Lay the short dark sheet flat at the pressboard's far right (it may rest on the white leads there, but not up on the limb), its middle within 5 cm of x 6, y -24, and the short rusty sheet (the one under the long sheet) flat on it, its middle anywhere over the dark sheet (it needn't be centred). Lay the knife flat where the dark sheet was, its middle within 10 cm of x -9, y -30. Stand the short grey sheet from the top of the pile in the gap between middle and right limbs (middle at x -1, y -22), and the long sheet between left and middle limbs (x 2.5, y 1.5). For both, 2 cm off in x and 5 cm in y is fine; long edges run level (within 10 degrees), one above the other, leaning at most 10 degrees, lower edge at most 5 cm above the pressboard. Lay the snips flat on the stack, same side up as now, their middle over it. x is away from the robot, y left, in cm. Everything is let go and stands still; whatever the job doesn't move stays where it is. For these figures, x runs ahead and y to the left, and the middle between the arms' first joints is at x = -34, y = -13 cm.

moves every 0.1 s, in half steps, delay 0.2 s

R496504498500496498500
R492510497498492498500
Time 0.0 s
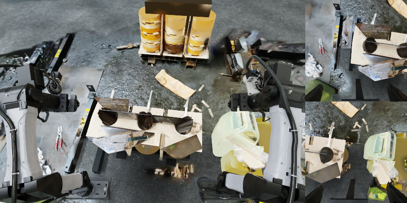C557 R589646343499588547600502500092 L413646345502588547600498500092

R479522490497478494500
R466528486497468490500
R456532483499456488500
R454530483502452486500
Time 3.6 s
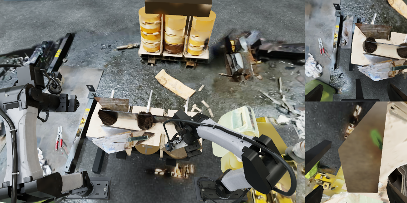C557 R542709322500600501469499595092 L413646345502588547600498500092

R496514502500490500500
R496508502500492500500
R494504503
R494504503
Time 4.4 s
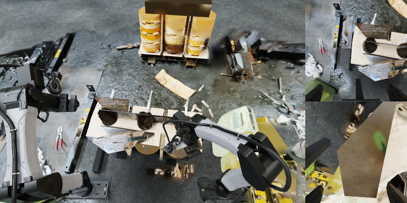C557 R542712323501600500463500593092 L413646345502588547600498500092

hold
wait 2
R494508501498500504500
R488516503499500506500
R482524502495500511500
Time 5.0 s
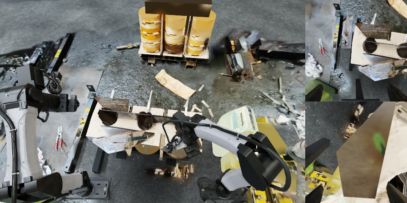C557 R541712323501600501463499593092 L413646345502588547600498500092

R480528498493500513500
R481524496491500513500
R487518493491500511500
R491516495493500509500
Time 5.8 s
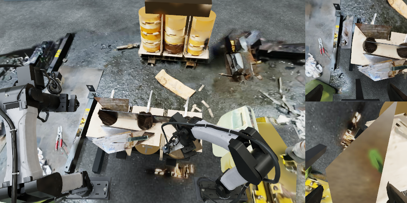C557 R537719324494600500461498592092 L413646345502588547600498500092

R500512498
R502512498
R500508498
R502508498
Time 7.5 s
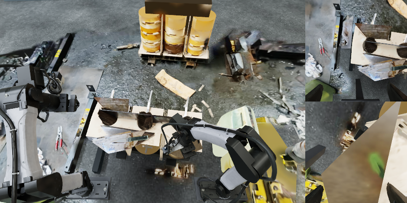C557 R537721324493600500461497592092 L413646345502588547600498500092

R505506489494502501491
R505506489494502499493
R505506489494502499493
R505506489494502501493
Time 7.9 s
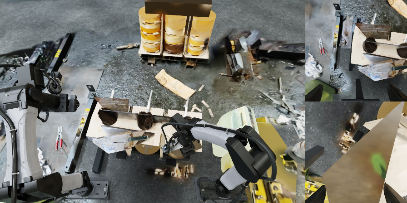C557 R537721325492600501461496592083 L413646345502588547600498500092

R505506489494502501490
R505506489
R505506489
R505506489
R505506489
R505506489
R505506489
R505506489
R505506489
R505506489
R505506489
R505506489
R505506489
R503498492
R504488496
R500466500
R498444504498504498490
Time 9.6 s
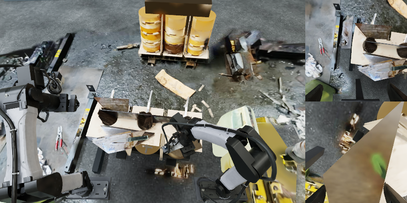C557 R537721325492600500462496592083 L413646345502588547600498500092

R490406515506508501490
R479370532515512504490
R472346541523514508490
R473340545525516509490
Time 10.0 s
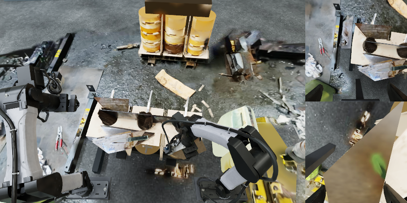C557 R540716320498599490464509593083 L413646345502588547600498500092

R476368557525518507490
R477396569525518505490
R479430585525520503490
R484456594520520500490
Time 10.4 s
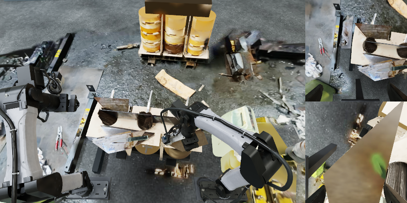C557 R537696325496600494471505596083 L413646345502588547600498500092

R487470600520522496490
R487470602520520496490
R485468602520520498490
R487468602520520498490
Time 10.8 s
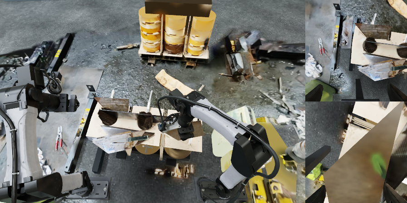C557 R534693337496600498480501598083 L413646345502588547600498500092

R487468602520522498490
R489466602520522498490
R489466602520522496490
R489466602520522496490
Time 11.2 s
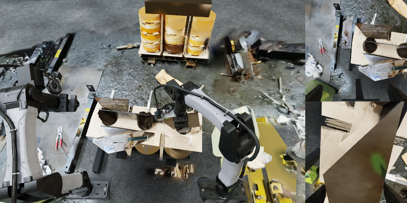C557 R531694351497600502490498599083 L413646345502588547600498500092

R489466602522522496490
R489466600522522496490
R490470596520520496490
R492476591520520496490
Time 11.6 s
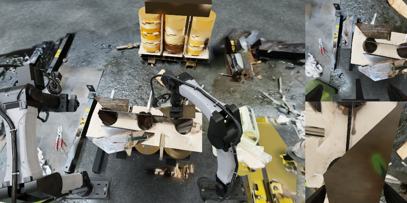C557 R528694365499600505500495600083 L413646345502588547600498500092

R494488577518518496490
R497498567516516496490
R499510550511512495490
R500520540510510495490
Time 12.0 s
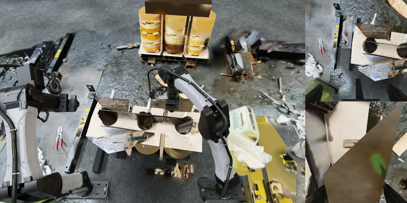C557 R525697377501600508508492599083 L413646345502588547600498500092

R501534528510506495490
R499538524510504497490
R503526512508504495490
R505524508505504493490
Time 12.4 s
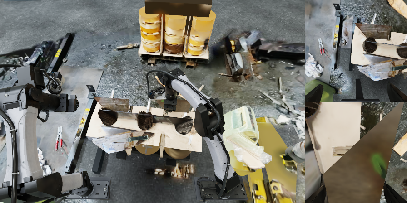C557 R524705381503600508512492599083 L413646345502588547600498500092

R501524510505502493490
R499524510505502493490
R499516510506502495490
R497508510508502495490
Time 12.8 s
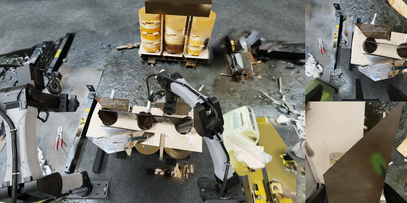C557 R525713380504600506513494599083 L413646345502588547600498500092

R493502513510500497490
R491500513510500497490
R491500511510500495490
R489500509508500495490
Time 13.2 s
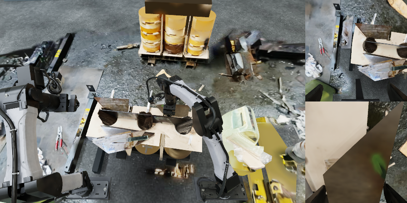C557 R525717380504600505513494599083 L413646345502588547600498500092

R487500509510500495490
R485502510510500497490
R485498510508500497490
R489496507508500497490
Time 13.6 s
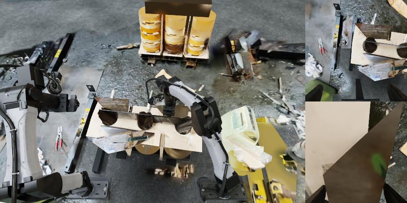C557 R524719380505600506514494599083 L413646345502588547600498500092

R489496507506500497490
R489496505506498497490
R489494507506498497490
R489496505506498497514
R489496507506498497510
R490496505506498497507
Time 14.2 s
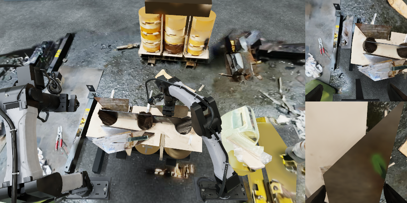C557 R524719381506600507514493599083 L413646345502588547600498500092

R497488510
R499488510
R499488510
R499488510
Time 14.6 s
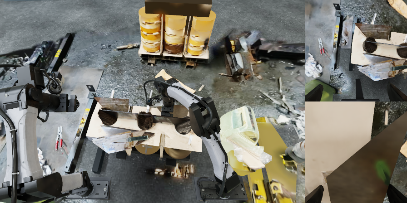C557 R523720380507600507513492599091 L413646345502588547600498500092

R499488510
R499488510
R499488510
R499488508
R499490506
R500490504
R500490504
R498490502
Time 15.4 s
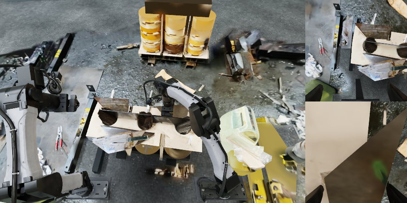C557 R523720381507599508513491599091 L413646345502588547600498500092

R500492502
R500494500
R500494500
R500494500
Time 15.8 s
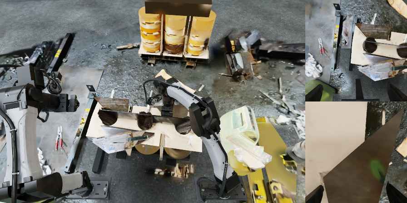C557 R522719381507599509513490599091 L413646345502588547600498500092

R500496500
R502496498
R502496498
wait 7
R500488502502500502500
R498478502504500504500
R496462504507500505500
R497454506509500505500
R497434508507498507500
R499416510507498507500
R494392515509496509500
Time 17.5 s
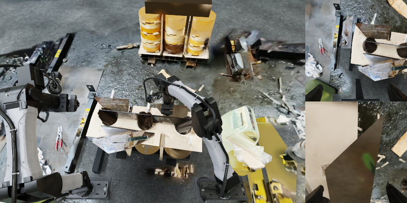C557 R522714382505599512513487598091 L413646345502588547600498500092

R494376519511494513500
R481394506508494515500
R469422491503492514500
R450462469497490512492
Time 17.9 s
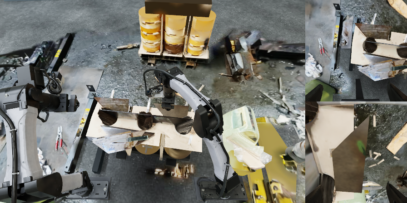C557 R522697383503599515512485598091 L413646345502588547600498500092

R437492455495488511492
R425506440491486511490
R426508434489488511494
R429508435489492511492
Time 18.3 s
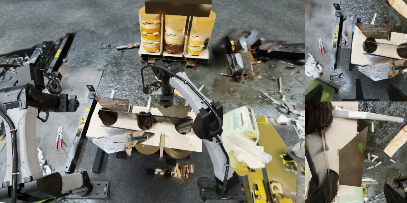C557 R517690378498599515507485599082 L413646345502588547600498500092

R431510437489494511494
R431512435489494511492
R430512433489494511494
R430512433489494509492
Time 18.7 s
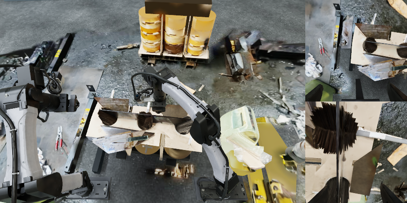C557 R506690368494599511500489599072 L413646345502588547600498500092

R430512433487494509494
R432512433487494509492
R432514433487494509494
R432516433487494509492
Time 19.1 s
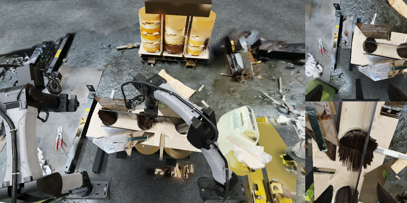C557 R495690358490599507495492600061 L413646345502588547600498500092

R430516433487494507494
R430520433485494508492
R429522437485494508495
R435538443485494506493
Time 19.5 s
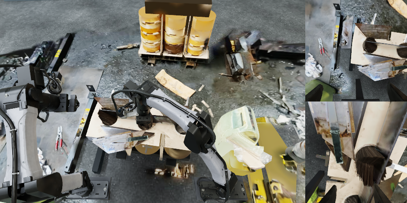C557 R486690348486599503490495599050 L413646345502588547600498500092

R444556450484496502495
R456580463486498500500
R469596471486500498500
R487590475485500494500
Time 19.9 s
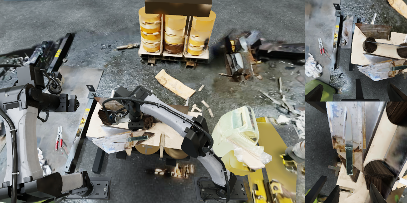C557 R476689340480598501485496599043 L413646345502588547600498500092

R496580480487500493500
R494574485489500495500
R496570484489500495500
R496562484489500495500
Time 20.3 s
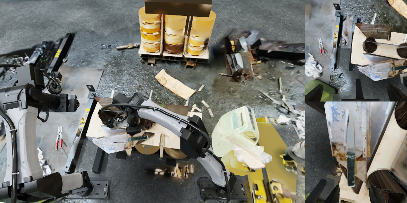C557 R474698339480598499485498599043 L413646345502588547600498500092

R496556484489500495500
R497552486489502495500
R497554486489502495500
R498558486491500495500
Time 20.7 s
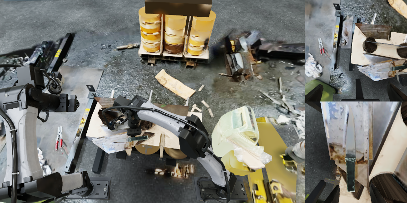C557 R474702339480598499485498599043 L413646345502588547600498500092

R498560484489500495500
R500556484489500495500
R498548486491500495500
R498544486491500495500
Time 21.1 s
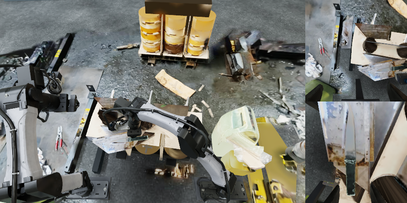C557 R474705339480598499485498599043 L413646345502588547600498500092

R498540486491500495500
R498540486491500495500
R498540486491500495500
R498540486491500495500
R498538486491500495500
R501532490494500497500
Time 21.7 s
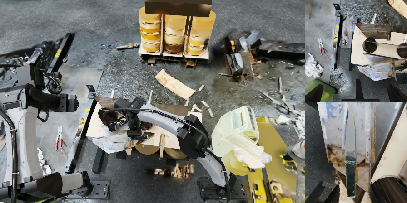C557 R474706338480598498485499599043 L413646345502588547600498500092

R499518494
R500504498
hold
hold
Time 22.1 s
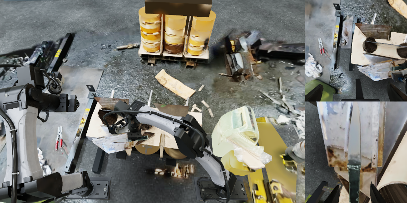C557 R474711337482598495485502599043 L413646345502588547600498500092

R498508502
R498516502
R500526502
R502528500
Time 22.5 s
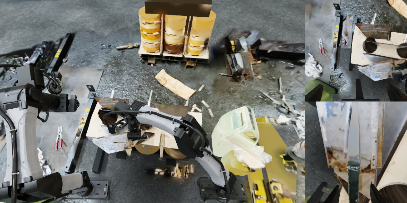C557 R473711337481598495485502599043 L413646345502588547600498500092

R502528500
R504524500
R502516500498498498500
R504516500
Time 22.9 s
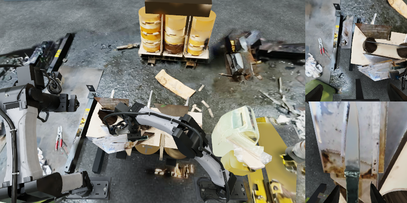C557 R473715337481598495485502599043 L413646345502588547600498500092

R502518500
R502516502
R504512502
R504508502
